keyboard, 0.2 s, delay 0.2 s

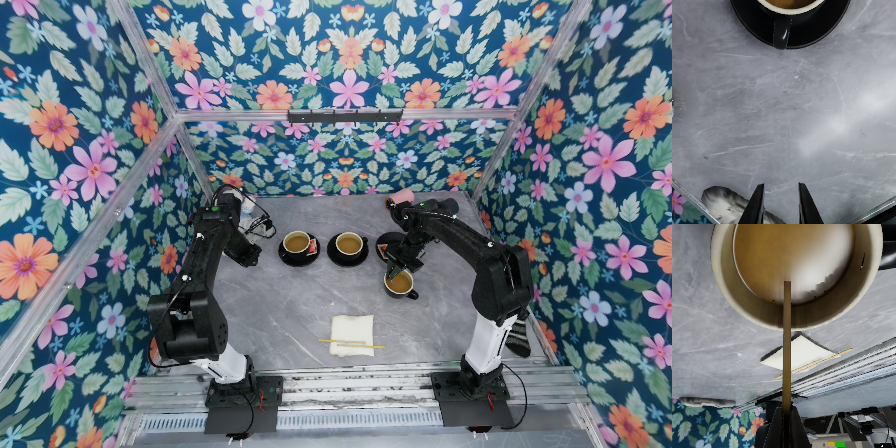R 170 737 404, -36 88 -31, 62 -1 -78, 5. L -251 703 437, 12 98 16, 81 0 -59, 21. Camera 876, 0 77 64, 100 0 0

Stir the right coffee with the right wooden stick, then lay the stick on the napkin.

R> d12 f2 w11 x5
